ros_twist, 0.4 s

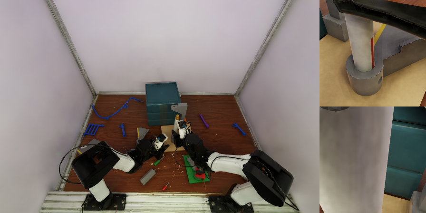R 335 -56 136, 87 39 -31, 41 -91 0, 44. L 283 10 71, 60 -71 -36, -77 -64 -3, 36. Camera -110 35 874, 64 1 -77, 2 -100 0

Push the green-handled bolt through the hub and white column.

right_twist: {linear: {x: -0.024, y: -0.015, z: -0.002}, angular: {x: -0.03, y: 0.02, z: -0.02}}
right_gripper: {position: 0.044}
left_twist: {linear: {x: -0.008, y: 0.007, z: -0.013}, angular: {x: 0.10, y: 0.09, z: 0.02}}
left_gripper: {position: 0.041}
